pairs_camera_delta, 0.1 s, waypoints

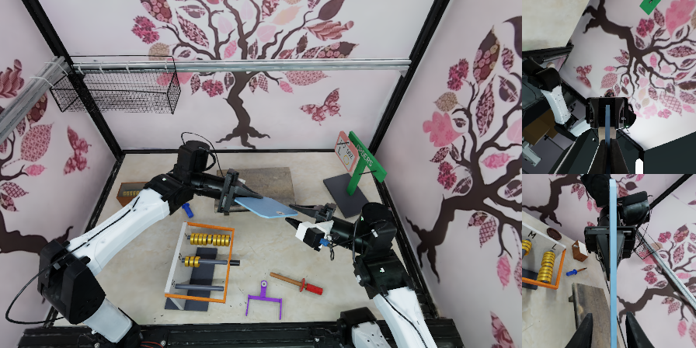R 76 95 640, -89 -31 35, 26 -95 -17, 31. L -10 61 680, 96 25 7, 26 -95 -17, 4. Camera 889, 0 -64 -77

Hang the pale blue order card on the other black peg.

R: position x=-2 y=-3 z=-2 rotation rx=+0.6 ry=-0.6 rz=+0.1 grip=-31 | L: position x=+0 y=+1 z=+1 rotation rx=+0.2 ry=+0.1 rz=-0.2 grip=-4
